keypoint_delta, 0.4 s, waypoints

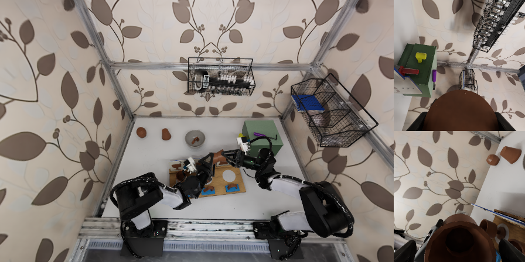R 125 680 403, -95 1 32, 13 93 35, 86. L 68 692 392, 50 -8 86, -19 -98 1, 63. Camera 898, -1 77 63, 100 1 0

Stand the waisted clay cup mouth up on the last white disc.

R500501500502518507498484493 L500500500501506500499494500
